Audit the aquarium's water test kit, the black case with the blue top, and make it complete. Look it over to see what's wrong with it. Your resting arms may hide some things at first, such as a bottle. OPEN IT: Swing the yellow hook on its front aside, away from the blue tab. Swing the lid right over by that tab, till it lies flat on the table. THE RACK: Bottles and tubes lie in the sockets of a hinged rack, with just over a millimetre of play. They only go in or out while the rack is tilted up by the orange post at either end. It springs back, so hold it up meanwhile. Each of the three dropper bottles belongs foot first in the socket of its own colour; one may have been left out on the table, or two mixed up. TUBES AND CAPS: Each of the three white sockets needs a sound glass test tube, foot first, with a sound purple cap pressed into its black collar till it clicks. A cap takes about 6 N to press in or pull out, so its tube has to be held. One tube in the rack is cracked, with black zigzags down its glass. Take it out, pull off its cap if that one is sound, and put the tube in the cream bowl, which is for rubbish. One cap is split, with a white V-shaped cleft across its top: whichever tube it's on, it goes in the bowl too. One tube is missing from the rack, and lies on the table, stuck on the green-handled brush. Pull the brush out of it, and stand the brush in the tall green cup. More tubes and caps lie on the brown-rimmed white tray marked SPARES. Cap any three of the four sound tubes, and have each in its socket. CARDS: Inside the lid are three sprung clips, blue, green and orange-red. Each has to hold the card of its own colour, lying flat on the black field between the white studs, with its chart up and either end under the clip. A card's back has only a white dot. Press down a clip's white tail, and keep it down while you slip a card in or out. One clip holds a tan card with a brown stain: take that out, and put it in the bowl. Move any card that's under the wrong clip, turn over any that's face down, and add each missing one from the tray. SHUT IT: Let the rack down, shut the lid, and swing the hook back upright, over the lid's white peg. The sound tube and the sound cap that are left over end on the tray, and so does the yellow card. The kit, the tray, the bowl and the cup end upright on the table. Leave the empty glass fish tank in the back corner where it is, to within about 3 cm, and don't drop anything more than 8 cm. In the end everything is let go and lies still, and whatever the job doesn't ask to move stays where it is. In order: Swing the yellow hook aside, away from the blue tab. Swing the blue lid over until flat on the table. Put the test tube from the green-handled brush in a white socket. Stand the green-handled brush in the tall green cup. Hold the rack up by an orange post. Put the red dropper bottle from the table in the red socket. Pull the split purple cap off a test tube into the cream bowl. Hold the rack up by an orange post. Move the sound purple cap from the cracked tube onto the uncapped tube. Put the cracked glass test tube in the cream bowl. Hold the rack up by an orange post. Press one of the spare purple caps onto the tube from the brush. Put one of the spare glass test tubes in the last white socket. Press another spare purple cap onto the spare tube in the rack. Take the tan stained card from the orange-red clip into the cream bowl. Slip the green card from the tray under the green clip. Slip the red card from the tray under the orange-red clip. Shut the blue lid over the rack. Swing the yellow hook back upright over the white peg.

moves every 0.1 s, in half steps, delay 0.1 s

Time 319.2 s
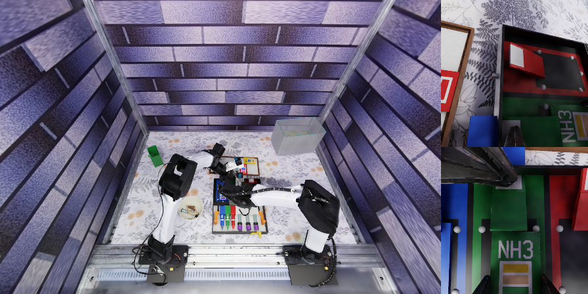C550 R525712350503587549600497499043 L525711372575563480498471404000

R488492510 L496516494
R488492510 L496514494
R488492510 L496516494
R488492510 L496516494
R488492510 L496514494
R488492510 L496514494
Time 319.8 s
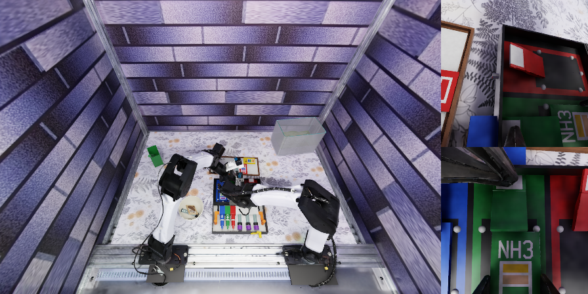C550 R525712350502587549600498500043 L525711372575563480498471404000

R491494509 L496516494
L496516494
R503502495 L496516494
R504502493 L496514494
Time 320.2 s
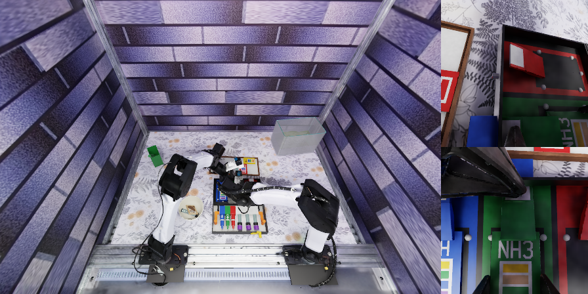C550 R523711352500586551600500500043 L525711372575563480498471404000

R504502493 L496514494
R505502494 L496514494
R505502496 L496514494
R506502496 L496514494
R506502496 L496516494
R506502496 L496514494
R506502496 L496514494
R505502498 L496514494
R504502497 L496514494
L496514494
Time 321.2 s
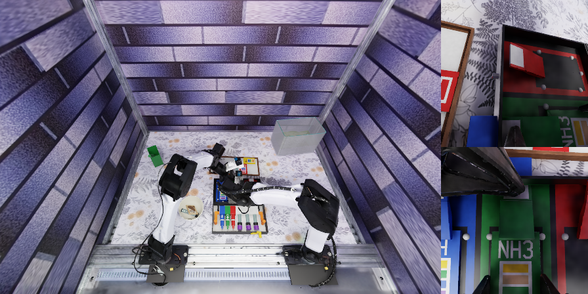C550 R524711352501586550600499500043 L525711372575563480498471404000

R503506499 L496514494
R503510499 L496516494
R500510500 L496516494
R496506503 L496514494
R497504505 L496516494
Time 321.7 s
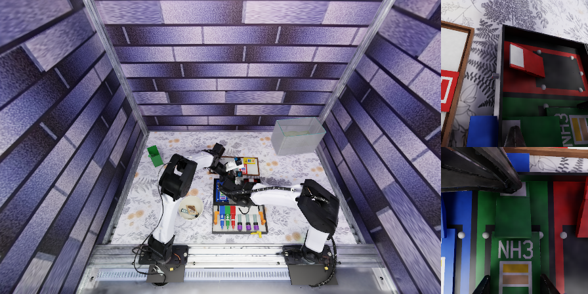C550 R524712352501587550600499500043 L525711372575563480498471404000

R498504508 L496514494
R498504508 L496516494
R495504506 L496516494
R495504506 L496516494
R495504506 L496514494
R495504506 L496514494
R495504506 L496516494
R495504504 L496516494
R498502504 L496514494
R498500504 L496516494
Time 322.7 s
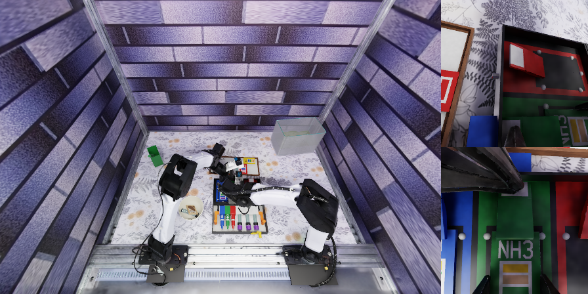C550 R524712352501587550600499500043 L525711372575563480498471404000

R498500504 L496514494
L496516494
L496514494
L496514494
L496514494
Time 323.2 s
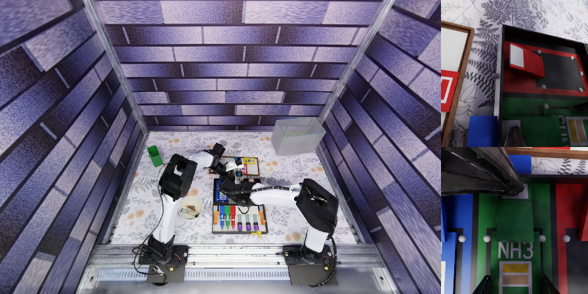C550 R524712352501586550600499500043 L525711372575563480498471404000

R498500499500498500514 L496516494
R498500499500498500514 L496516494
R498500499500498500510 L496514494
L496516494
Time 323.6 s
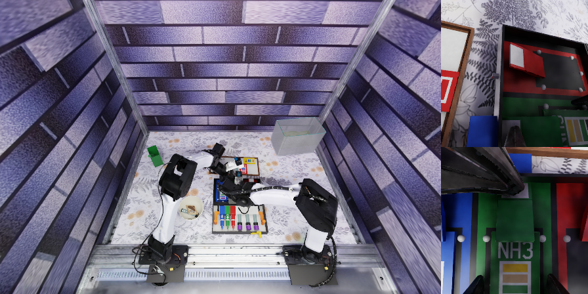C550 R524713352501587550600498500055 L525711372575563480498471404000

L496514494
L496514494
L496516494
L496516494
R498482490 L498510495
R498468481 L498506495
R500452473 L500500496
R500438469 L500492496
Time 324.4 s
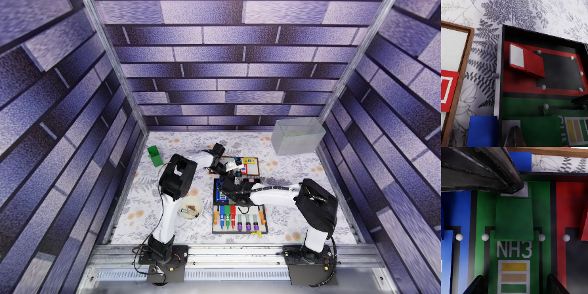C550 R525712351502587549600497501055 L525711372575563480498471404000

R497444476 L502486496
R500460487 L502478496
R505478494 L501468498
R505484496 L498460499
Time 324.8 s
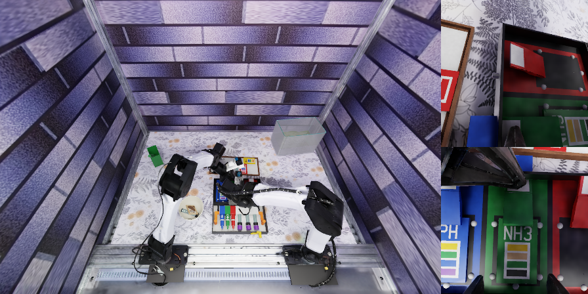C550 R524707349501587549600498502055 L525711372574565480499471404000

R502482496 L494454499
R502482496 L491450500
R501482498 L488448501
R500484500 L487446503
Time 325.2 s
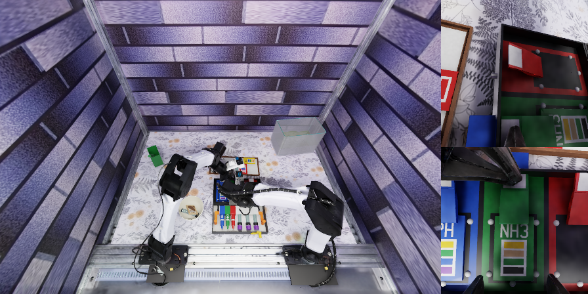C550 R524707348501587549600498501055 L525710371572565478498470405000

R499488502 L487442504
R501494503 L486440506
L485438508
L486440509505498496500
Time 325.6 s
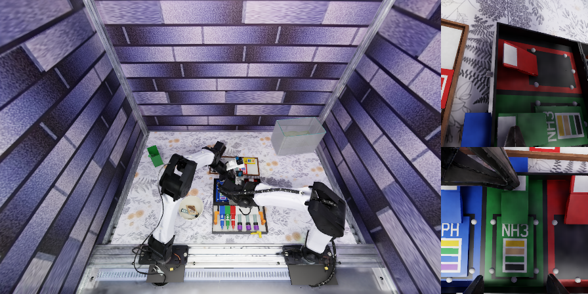C550 R524705348501587550600499500055 L524709370571566476498468405000

L490442511505498494500
L491442513507496495500
L494442515508496493500
L494442517508496493500
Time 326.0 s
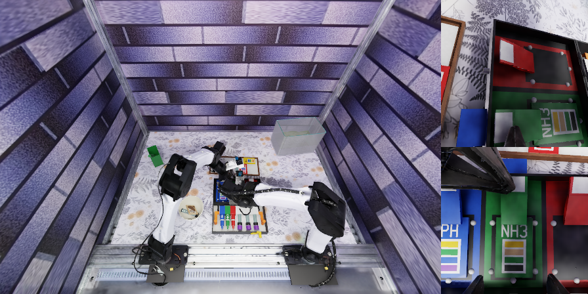C550 R524705348501586550600499500055 L524709370571566475498467406000

L494442517508496493500
L498442517509498491500
L505446516510498489500
L512458511510500489500
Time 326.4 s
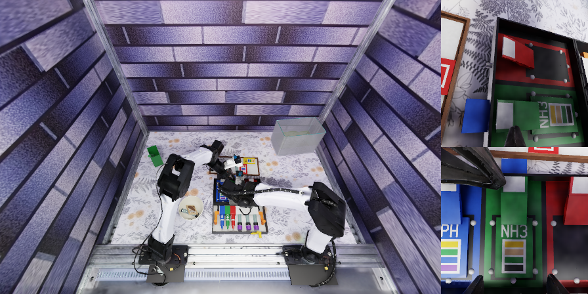C550 R524705348501586550600499500055 L521705371571567478500468405000

L512476504505502491500
L509494500501502494500
L507502499
L505504498
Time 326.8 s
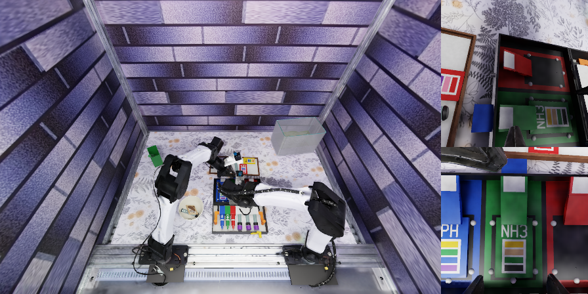C550 R524705348501586550600499500055 L522701372572566479499471404000

L505506498
L503506499
L501508498
L501510498
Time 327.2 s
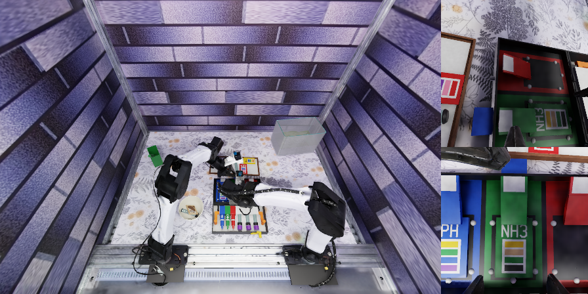C550 R524705348501586550600499500055 L523701372573565479498471404000

L501510498
L499510497
L499510497
R512488504 L485504524
R523474507502502501500 L472496551
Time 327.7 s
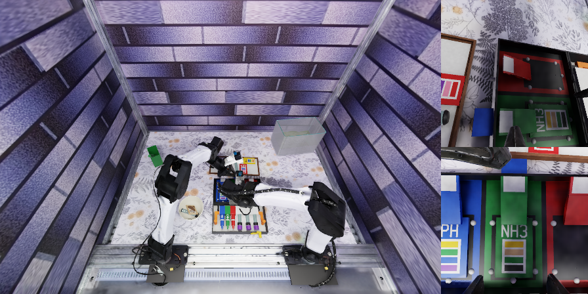C550 R524705348501586550600499500055 L523701372573565479498471404000

R533464510 L461488572
R532474507 L462490552
R545482525501502494500 L458488542494500504500
R554486539503502490500 L460490538491502504500
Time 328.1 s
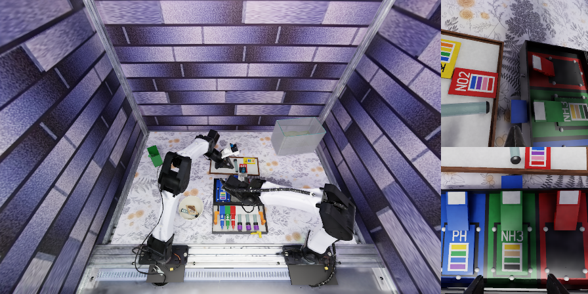C550 R526698350498585553600503499055 L518699385574565482500474403000

R564478555503504490500 L458486555492504503500
R549482541504502493500 L464492535489502503500
R533498550504500493500 L469500504487500504500
R522514563504498493500 L482506477485502503500
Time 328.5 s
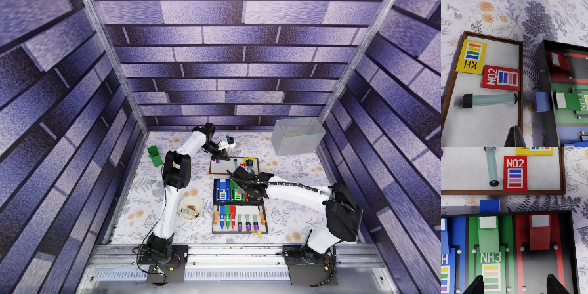C550 R534695357501584555600501496055 L514697395574565483499476403000

R519524582505498496500 L494504477489502503500
R512526569 L497504483492502503500
R497534568503498499500 L497504485492502503500
R483540572504496500500 L497502487495502502500
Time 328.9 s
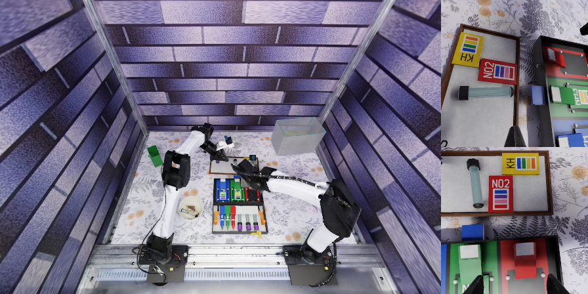C550 R539697367505582557600498493055 L513697394574565481499473404000

R479546581 L499502493
R484540571
R482534561503498504500
R477530553504496506500
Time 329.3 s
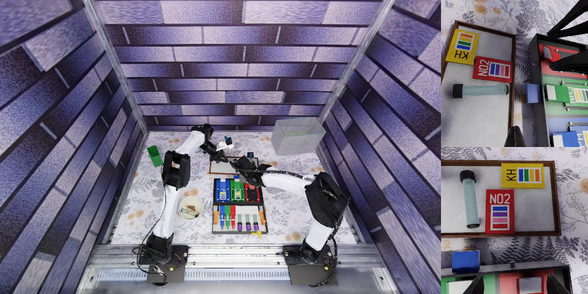C550 R539703377507581558600496493055 L512697392573565479498471404000

R476532551502496505500
R482534545
R483530538
R484526532
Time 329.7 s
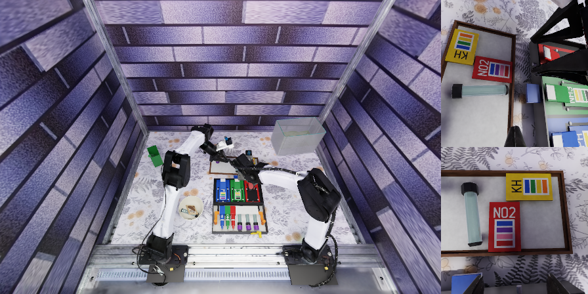C550 R537706382507580560600497493055 L512697392573565479498470404000

R485526528500498504500
R486526527
R488528528
R488528528
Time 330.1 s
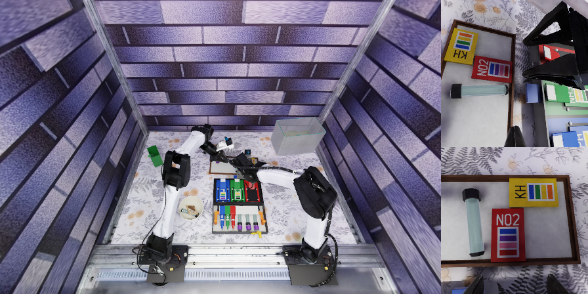C550 R536708385506580560600498493055 L512697392573565478498470405000

R490524524
R491520518
R491518513
R489518512
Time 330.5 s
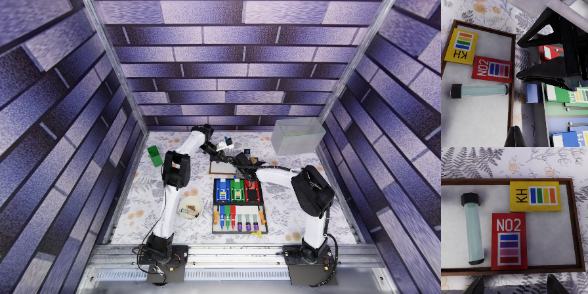C550 R536708386506579561600498493055 L512697392573565479498470405000

R491518513
R491518513
R494516508
R496510503
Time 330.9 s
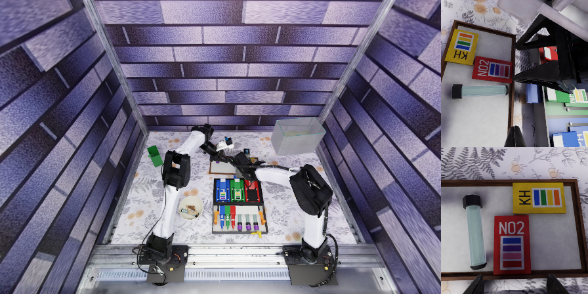C550 R536710388505580560600498493055 L512697392573565479498470404000

R495504502
hold
hold
hold
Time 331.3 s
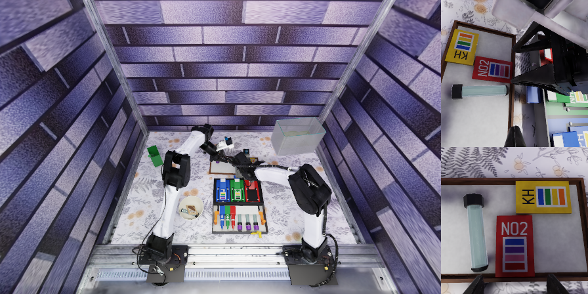C550 R535711388504580560600499494055 L512697392573565479498471404000

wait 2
R503508504
R503514508
R504522513
R503524517
R503522517
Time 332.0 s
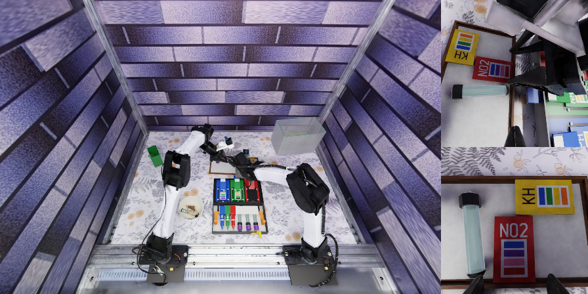C550 R536714389505581559600498494055 L512697392573565479498471404000

R499512515
R498508513
R497508514
R498510513
